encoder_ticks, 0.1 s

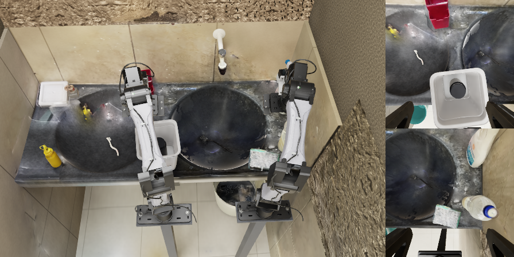R joints -13 77 98 -85 -5 -12, 275 -236 301, 44 0 -90, 0 -100 0, 92. L joints 13 77 99 -83 7 11, 280 237 309, 47 -1 -88, 0 -100 1, 92. Camera -437 95 1290, 54 -2 -84, -4 -100 0
1896,2928,3166,1082,1992,1913,92,2196,2928,3172,1100,2131,2176,92

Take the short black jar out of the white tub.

1902,2913,3146,1101,2004,1931,92,2192,2922,3162,1102,2128,2174,73
